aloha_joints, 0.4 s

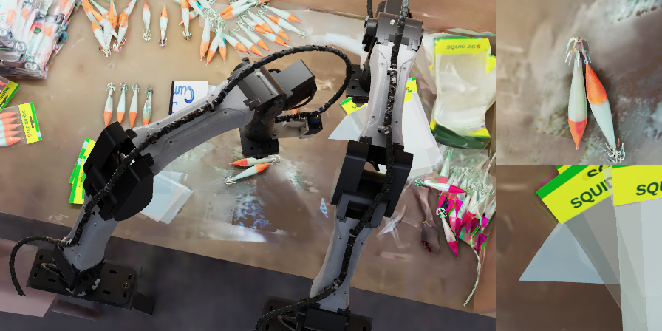R joints -1 130 124 -86 0 -10, 432 -239 123, -3 0 -100, 16 -99 0, 20. L joints -43 122 111 -78 0 28, 304 -52 120, 1 -1 -100, -95 -33 0, 44. Camera -75 -114 1168, 30 6 -95, 21 -98 0
[-0.750, 2.125, 1.931, -1.362, 0.004, 0.492, 0.47, -0.019, 2.265, 2.167, -1.498, 0.004, -0.175, 0.22]

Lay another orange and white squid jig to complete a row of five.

[-0.751, 2.131, 1.940, -1.385, 0.001, 0.518, 0.48, -0.013, 2.247, 2.176, -1.509, 0.006, -0.175, 0.21]
